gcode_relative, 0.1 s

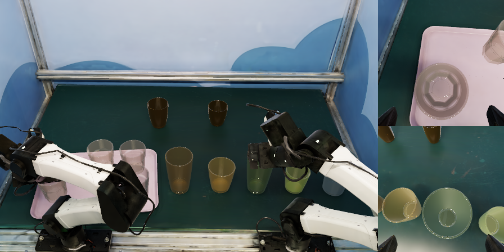R 168 -225 194, 71 17 -69, 19 -98 -5, 97. L 140 398 141, 65 11 -75, 18 -98 1, 97. Camera -622 -20 963, 76 1 -65, 2 -100 0

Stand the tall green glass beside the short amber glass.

T1 G91 G1 X0.0 Y0.3 Z3.1 A0.1 B-0.1 C0.1 S97.2
T2 G91 G1 X0.0 Y0.0 Z0.0 A0.0 B0.0 C0.0 S97.5
